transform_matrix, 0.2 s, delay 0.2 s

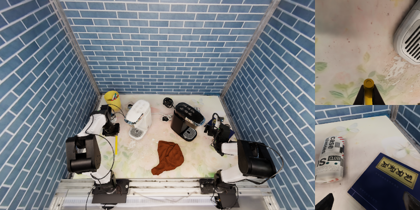R 365 -369 76, 86 -16 -48, -20 -98 -3, 93. L 290 319 97, 7 -13 -99, 12 -98 13, 11. Camera -110 57 893, 64 -2 -77, -1 -100 2
right matrix: 0.460 -0.202 0.864 0.365 -0.121 -0.979 -0.164 -0.369 0.879 -0.029 -0.475 0.076; gripper: 0.093
left matrix: 0.991 0.119 0.066 0.290 0.126 -0.984 -0.127 0.319 0.050 0.134 -0.990 0.097; gripper: 0.011

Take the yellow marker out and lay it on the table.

right matrix: 0.460 -0.202 0.865 0.365 -0.121 -0.979 -0.165 -0.369 0.880 -0.029 -0.475 0.076
left matrix: 0.956 0.260 -0.139 0.238 0.257 -0.966 -0.037 0.318 -0.144 0.000 -0.990 0.025; gripper: 0.000
